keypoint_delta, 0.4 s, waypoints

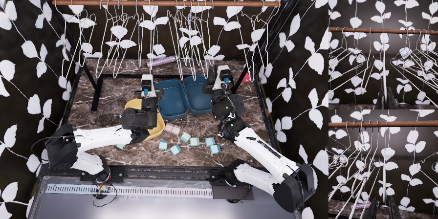R 187 558 494, -12 -24 96, 99 -1 12, 18. L -49 539 455, 1 -34 94, 100 -2 -2, 4. Camera 961, 0 87 49, 100 0 0

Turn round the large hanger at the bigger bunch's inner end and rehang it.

R496497521498495500507496500 L504525519494504501503504501
